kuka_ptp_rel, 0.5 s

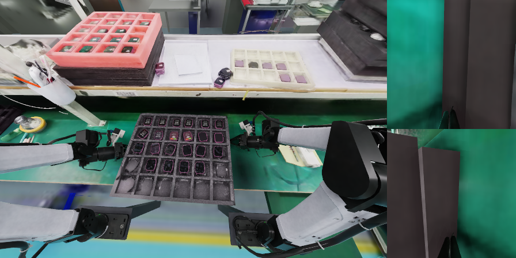R joints -11 118 57 -24 -58 -1, 351 -224 18, 21 82 -53, 0 -54 -84, 0. L joints 18 103 36 -14 56 1, 290 247 23, 34 -76 -56, 2 -59 81, 0. Camera 119 -53 567, 48 3 -88, 3 -100 -1

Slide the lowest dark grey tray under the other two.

R: PTP_REL {A1 0.41, A2 1.34, A3 2.41, A4 -1.31, A5 0.58, A6 0.01}
L: PTP_REL {A1 0.79, A2 -1.04, A3 -1.12, A4 0.07, A5 -0.68, A6 0.20}
